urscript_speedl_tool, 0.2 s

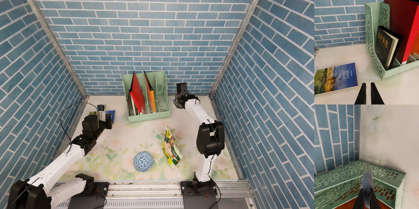R 165 706 636, 3 74 68, 10 67 -74, 9. L -285 673 473, 12 36 93, 99 0 -13, 8. Camera 899, 1 77 64, 100 -2 0

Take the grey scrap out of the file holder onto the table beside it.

speedl(in_tool([0.085, 0.047, 0.084, 0.14, -0.16, 0.02]), a=5) # right
rq_move(236) # right
speedl(in_tool([0.000, 0.000, 0.000, 0.00, 0.00, 0.00]), a=5) # left
rq_move(231) # left
